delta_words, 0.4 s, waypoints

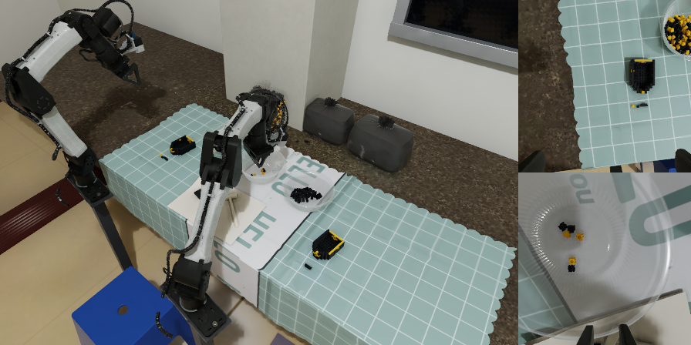R -3 814 912, 3 100 6, 52 3 -85, 18. L -443 611 1126, 33 89 31, 71 -2 -70, 94. Camera 921, 0 69 73, 100 0 0

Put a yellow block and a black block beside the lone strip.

R left 13 down 58 away 34 tipaway 1 ccw 7 tipleft 5 open 1 L right 0
